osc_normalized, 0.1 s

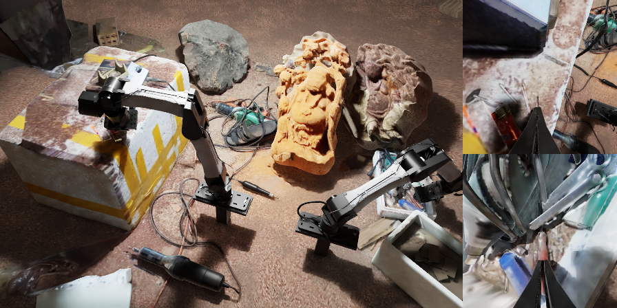R 347 -509 40, 33 27 -91, 59 -80 -2, 6. L -5 544 402, 45 23 -86, 34 -94 -8, 2. Camera -767 -130 1309, 63 24 -74, 35 -94 0

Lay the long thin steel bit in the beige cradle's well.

[-0.004, 0.002, 0.001, 0.000, 0.000, 0.000, 1.00, -0.003, -0.001, 0.002, 0.000, 0.000, 0.000, 1.00]
